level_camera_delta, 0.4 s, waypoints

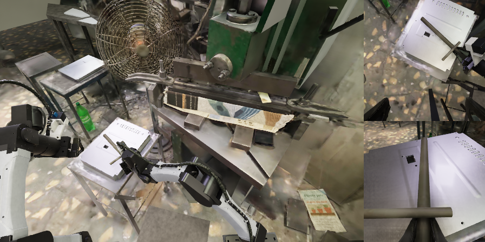R -282 791 489, -62 48 62, 71 1 70, 18. L -410 554 378, -1 88 48, 100 0 1, 93. Camera 863, -1 73 68, 100 1 0

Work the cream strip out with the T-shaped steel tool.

R497505517507508503482 L500500500
